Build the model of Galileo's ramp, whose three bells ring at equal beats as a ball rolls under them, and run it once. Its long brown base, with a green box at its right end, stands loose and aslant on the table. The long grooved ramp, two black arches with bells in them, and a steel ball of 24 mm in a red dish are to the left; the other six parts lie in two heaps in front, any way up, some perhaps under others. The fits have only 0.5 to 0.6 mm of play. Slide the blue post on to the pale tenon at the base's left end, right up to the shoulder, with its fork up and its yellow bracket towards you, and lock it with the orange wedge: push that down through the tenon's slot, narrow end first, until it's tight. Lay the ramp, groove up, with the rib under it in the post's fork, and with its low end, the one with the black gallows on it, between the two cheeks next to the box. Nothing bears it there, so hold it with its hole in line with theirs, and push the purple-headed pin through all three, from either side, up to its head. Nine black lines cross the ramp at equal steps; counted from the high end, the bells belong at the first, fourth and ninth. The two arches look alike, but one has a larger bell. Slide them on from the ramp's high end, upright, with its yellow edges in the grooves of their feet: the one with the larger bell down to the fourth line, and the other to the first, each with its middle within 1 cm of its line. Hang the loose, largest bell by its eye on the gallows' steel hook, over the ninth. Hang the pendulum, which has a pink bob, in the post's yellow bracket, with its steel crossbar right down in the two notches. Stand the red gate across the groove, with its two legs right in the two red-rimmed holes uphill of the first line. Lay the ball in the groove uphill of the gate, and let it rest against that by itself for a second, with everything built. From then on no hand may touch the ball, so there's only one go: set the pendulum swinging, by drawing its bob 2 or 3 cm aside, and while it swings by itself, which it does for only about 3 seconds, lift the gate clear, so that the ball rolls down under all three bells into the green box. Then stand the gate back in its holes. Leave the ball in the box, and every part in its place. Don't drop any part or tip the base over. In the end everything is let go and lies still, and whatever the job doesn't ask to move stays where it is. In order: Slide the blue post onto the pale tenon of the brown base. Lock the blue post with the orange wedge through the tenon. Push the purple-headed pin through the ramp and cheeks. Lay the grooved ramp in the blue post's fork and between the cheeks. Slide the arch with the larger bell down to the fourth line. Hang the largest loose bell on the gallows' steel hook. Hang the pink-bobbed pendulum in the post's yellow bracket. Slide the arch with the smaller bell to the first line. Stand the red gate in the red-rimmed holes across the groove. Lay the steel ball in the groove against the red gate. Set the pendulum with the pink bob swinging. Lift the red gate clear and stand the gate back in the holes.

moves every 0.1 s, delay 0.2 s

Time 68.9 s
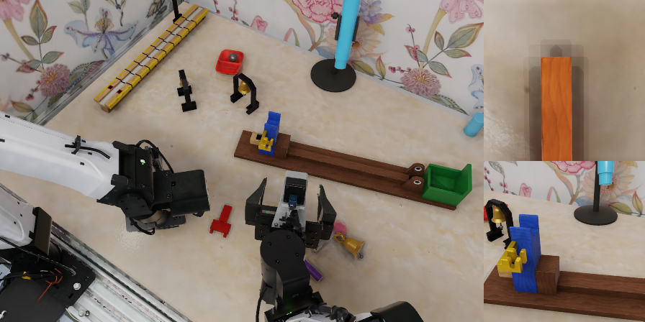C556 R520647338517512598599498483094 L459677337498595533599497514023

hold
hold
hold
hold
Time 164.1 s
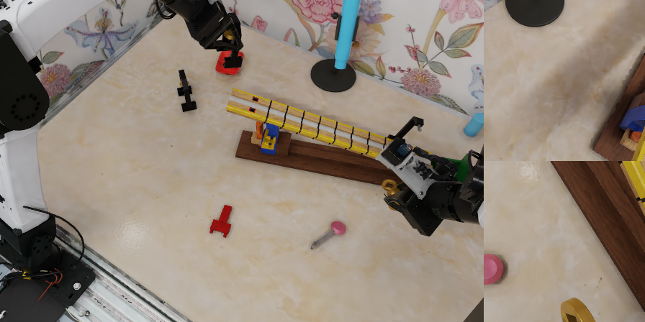C556 R564652336461575554570486570027 L493619400562577513525497403063

R499473516519493529490 L483505468503531498490
R500472515519493529490 L483514469504531498490
R502471515519493529490 L489522470502527498490
R503471514520493529490 L496527473501524498490
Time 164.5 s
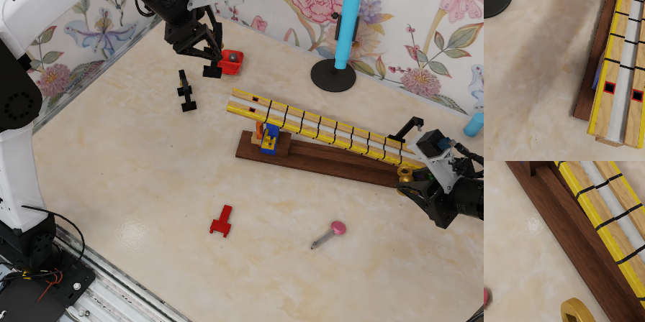C556 R568647341445555563571492570027 L486622392560580497498499400063

R505474513519494526490 L509519480501517496490
R507477513519494524490 L518510485501511495490
R505483517514495520490 L524502488501507493490
R502488519510496516490 L527501488500506493490
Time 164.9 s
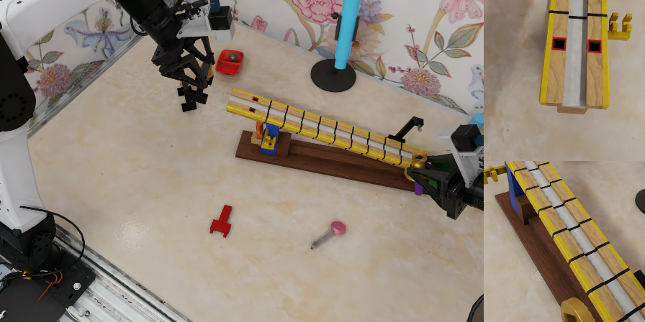C556 R572642346434533568570495571027 L483630386556582487481497402063

R498491514507496513490 L521501491499504494490
R496492512505497510490 L514500495498502495490
R496493512504497508490 L510500498498501495490
R496495512504496507490 L508500498497500496490
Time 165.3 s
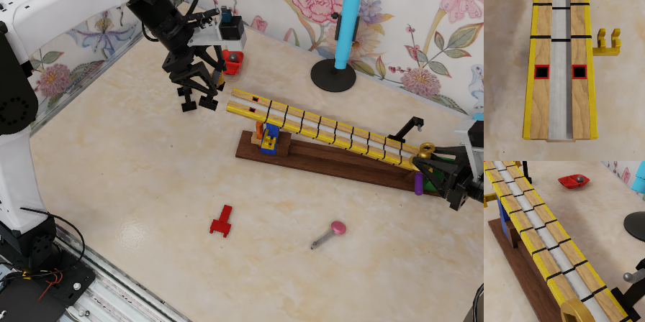C556 R575642350432524569571497570027 L488631383556582486476500403063

R494497510503496507490 L508500498497500496490
R493499508502496507490 L508500498497500496490
R492499507502496507490 L507500498497500496490
R491499508502495506490 L506501498497500497490
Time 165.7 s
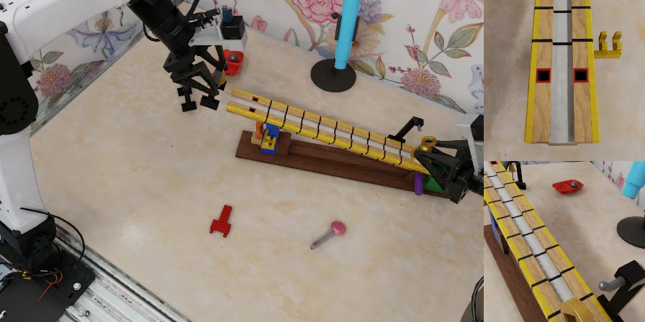C556 R576642354432522570571498570027 L489631383557581486476501403063

R491500509502495506490 L504501498
R491499507502495506490 L503501499
R491498503502496506490 L501502499
R492497501502496506490 L500503500
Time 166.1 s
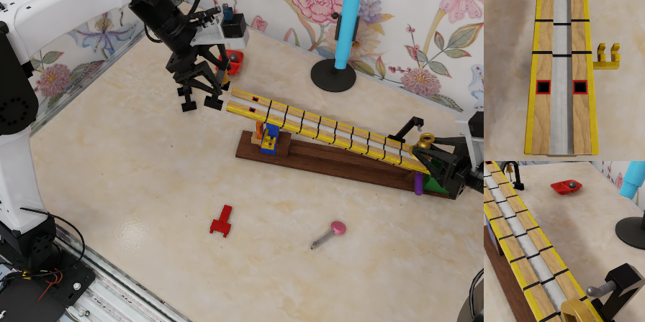C556 R576643356432522570571498570027 L490630383560579485476499403063

R492496500502496506490 L500503500
R492497500502496506490 L499502500
R492497500502496506490 L500502500
R493497500502496505490 L500502500
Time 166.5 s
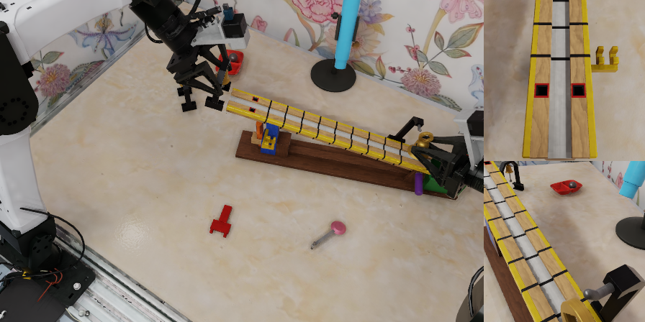C556 R576643356431521570571499570027 L491630383560578485476499403063

R494499500501497503490 L500502500
R497499499 L499502501
R499498499 L499502501
hold
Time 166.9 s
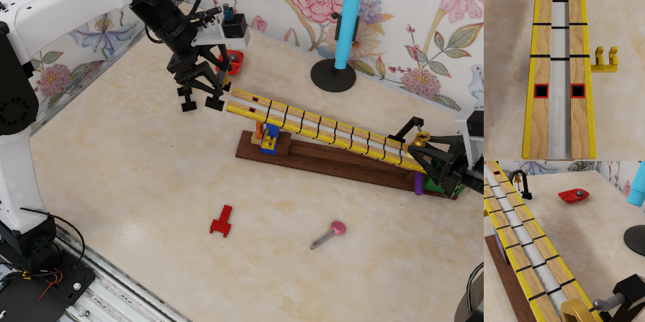C556 R574643357428517567569501573027 L491630383560579484476499403063

hold
hold
hold
hold
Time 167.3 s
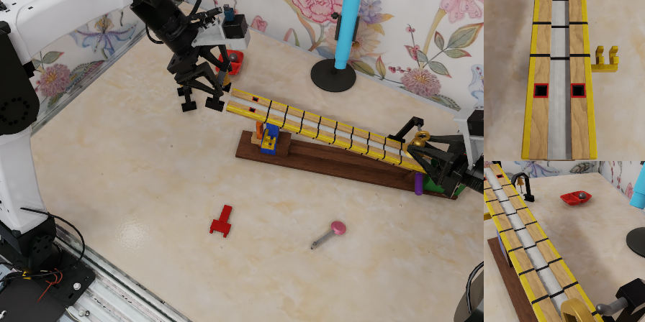C556 R574642356428517567568501573027 L491631383560579484476499403063

hold
R502499502505503497490 L500500500
R503497505509505495490 L501500501
R501498503507505496490 L502500500
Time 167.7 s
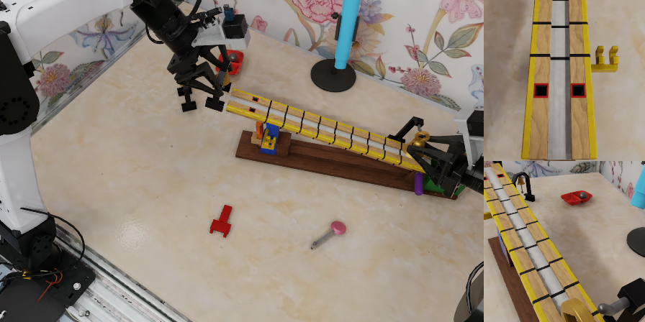C556 R574642356428517567568501573027 L491631383560579484476499403063

R501487504507504496490 L503500500
R503477506507504495490 L503499500
R502477506506503495490 L504499500
R501481505504502496490 L504499500
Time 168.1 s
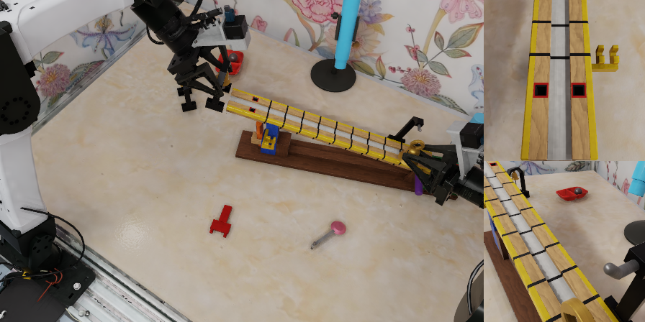C556 R574648356430515570570500571027 L491631383560579484476498403063

R500484505503502497490 L505499500
R500485505502502497490 L505498500
R501486506502502497490 L505498501
R501486506502502496490 L505498501
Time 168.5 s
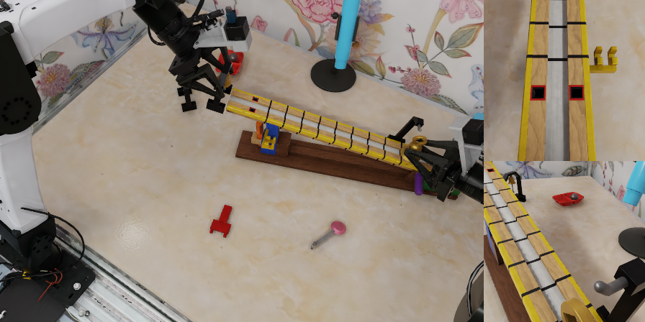C556 R574646357430514570571498571027 L491632382559579483476497403063

R502486507502502496490 L505498502
R502488507502502497490 L505498502
R502491506501503497490 L506498501
R502493506501503498490 L506498501
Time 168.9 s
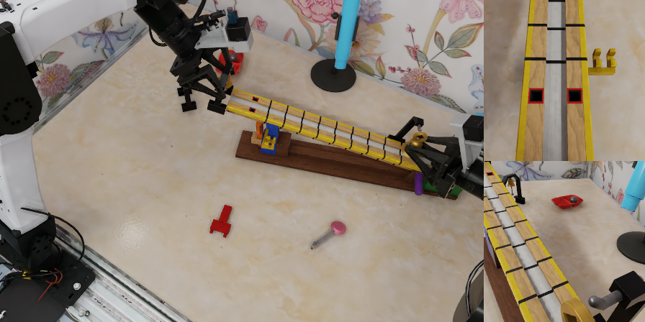C556 R574644359430513570570496571027 L492632382559579483476497403063

R502494507501503497490 L506498501
R502494507501502497490 L505498501503501499490
R503495507501502497490 L505498501503501499490
R503496506501502497490 L505497501
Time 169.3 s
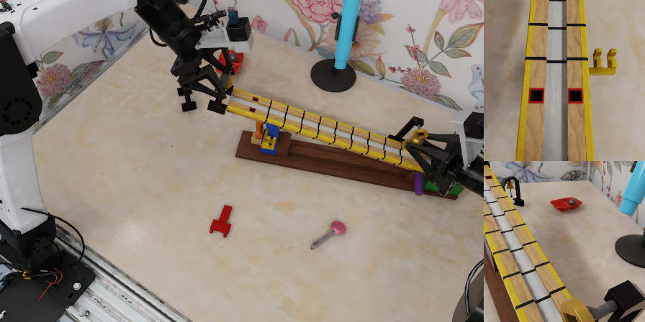C556 R574643359430513570570496571027 L492632382559579483477497403063

R502500505500503498490 L505497501
R502502504499503498490 L505497501
R502502504499503498490 L505497501
R502502503499502498490 L504497501
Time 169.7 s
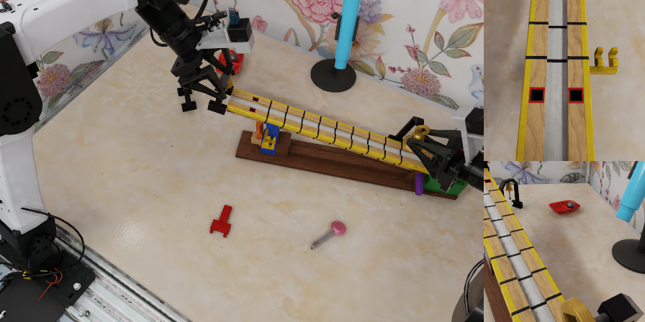C556 R575642360430513570570494571027 L492632382558580484477497403063

R502501502 L504497501
L504497501
L504497501
L504497501
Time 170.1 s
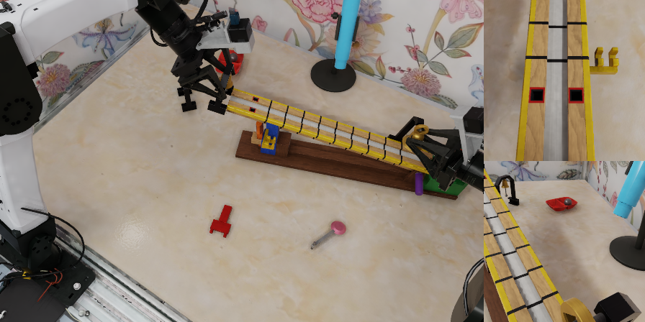C556 R575642361431514571571494570027 L492632382558580484477498403063

L504497501
L504497501
L504497501
L504497501
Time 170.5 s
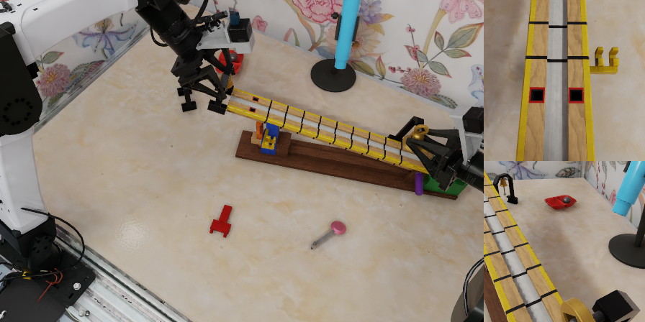C556 R575642361432515571572495570027 L492632382558580484477498403063

R501499501 L501497502
R501499502502498500490 L498496503
R501499502 L498496503
R501500503 L496496504
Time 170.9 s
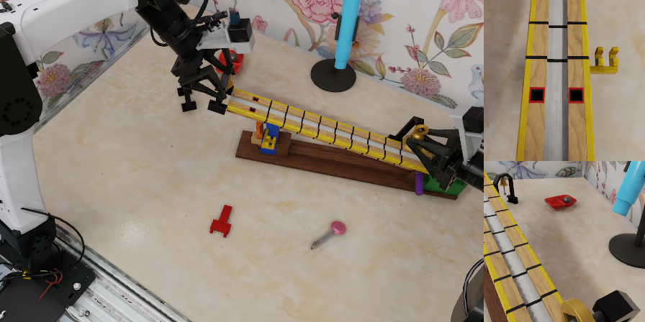C556 R575642361432515571571495570027 L492632382558580484477498403063

R501501503 L494495504501500498490
R501502503 L494496504
R501503504 L494496504
R501504503 L494496503
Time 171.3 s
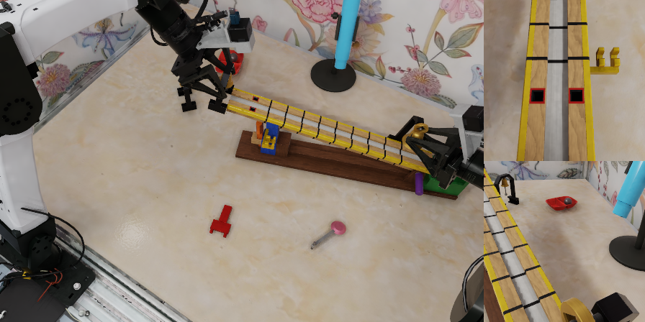C556 R575643362431514570570494571027 L492632382559580485476499403063

R500505503 L494496502
R500505502 L493496502
R499505501 L493496502
R499505501 L494497501
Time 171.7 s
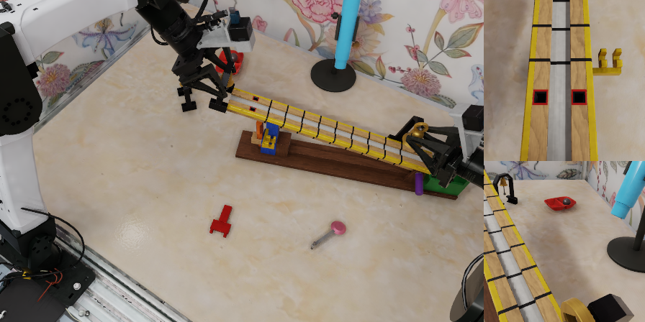C556 R575643362431514571570492571027 L492632383559579485476500403063

R499505501 L494497500
R499505501 L494498499
R499505500 L495498499
R499504500 L496499497
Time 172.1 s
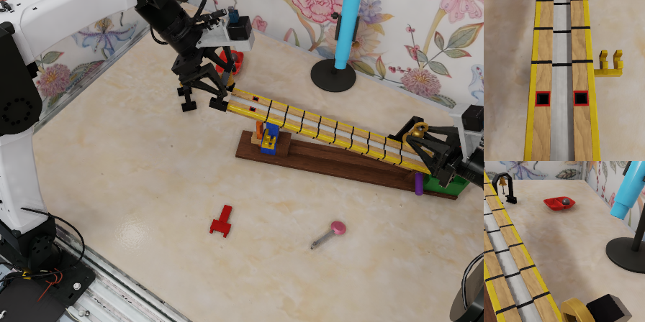C556 R576643363431514571570491571027 L492631383560579485475500403063

R498504500 L497499496
R498503499 L498499496
R498503499 L498499497
R498503499 L498498498
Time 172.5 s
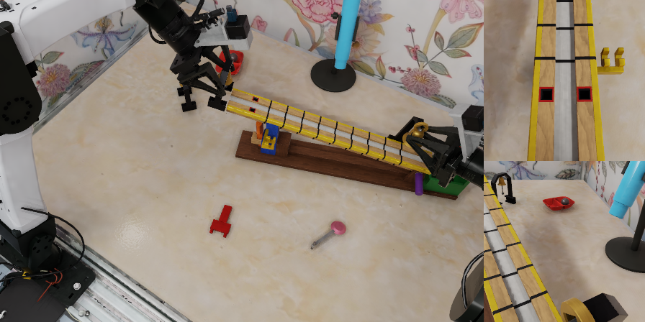C556 R576643363431514571570492570027 L492631383560579485476500403063

R499503499 L499499498
R499503499
R499503499
R499502499
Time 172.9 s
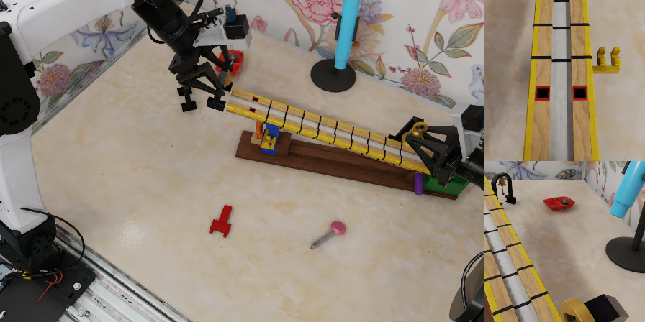C556 R576643363431514571570492571027 L491631383560579485476500403063

hold
hold
hold
R500500499499500500524 L502500500
